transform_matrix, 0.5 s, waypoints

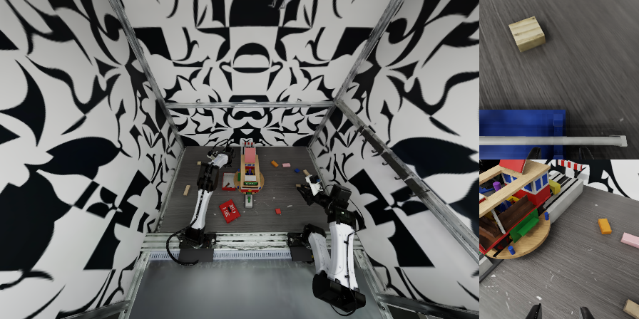R 214 -260 240, 75 48 -45, 53 -85 0, 25. L 532 273 29, 34 66 -67, 89 -46 0, 25. Camera -116 79 904, 62 -1 -78, -1 -100 1
right matrix: 0.383 0.532 0.755 0.214 0.240 -0.846 0.475 -0.260 0.892 -0.001 -0.452 0.240; gripper: 0.025
left matrix: 0.310 0.889 0.339 0.532 0.600 -0.459 0.656 0.273 0.738 0.000 -0.675 0.029; gripper: 0.025

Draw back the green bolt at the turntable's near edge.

right matrix: 0.383 0.533 0.754 0.214 0.240 -0.846 0.476 -0.259 0.892 -0.001 -0.452 0.241
left matrix: 0.361 0.817 0.449 0.537 0.608 -0.571 0.551 0.247 0.707 0.074 -0.703 0.085; gripper: 0.027
